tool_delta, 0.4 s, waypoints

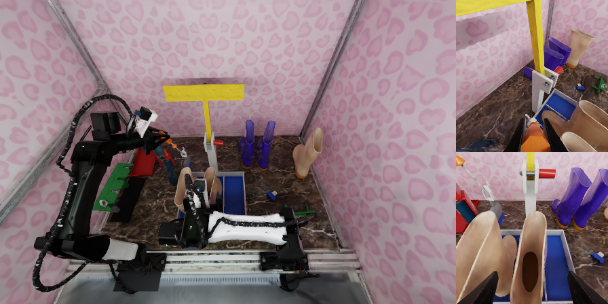R -93 593 279, 1 44 90, 100 -1 -1, 81. L -246 469 463, 73 39 57, 62 -1 -79, 20. Camera 889, -2 78 63, 100 2 0

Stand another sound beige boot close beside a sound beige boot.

R505504499500502500501 L501502500499500500480
